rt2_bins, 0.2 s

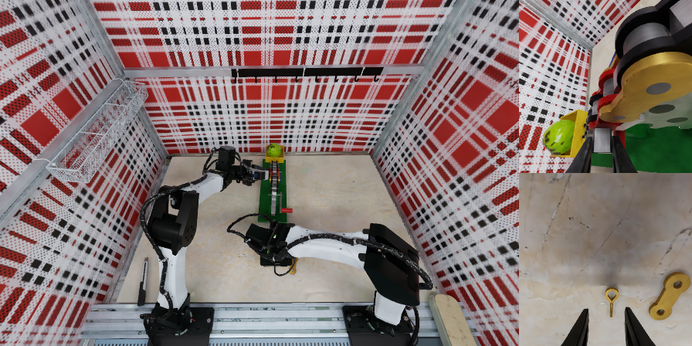R 176 7 47, 13 2 -99, 0 -100 -2, 31. L 491 33 163, 31 -89 -34, -69 4 -72, 18. Camera -50 52 806, 64 0 -77, -1 -100 -1

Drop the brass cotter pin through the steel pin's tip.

0 128 128 123 128 128 127 172 128 128 128 128 128 128 248
